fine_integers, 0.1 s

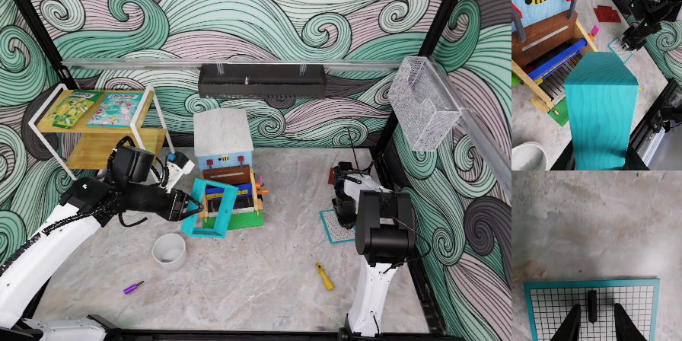R 382 -368 20, 3 -26 -97, -99 -16 1, 31. L 270 89 287, 31 -67 -67, -59 -70 41, 39. Camera -124 -68 885, 65 1 -76, 1 -100 0
38244,-36786,2002,22457,-19114,2883,3133,26997,8887,28746,23348,-6395,6936,3879

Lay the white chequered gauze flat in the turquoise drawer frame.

38718,-36846,1781,22684,-18997,2998,3190,27001,8894,28738,23356,-6371,6929,0
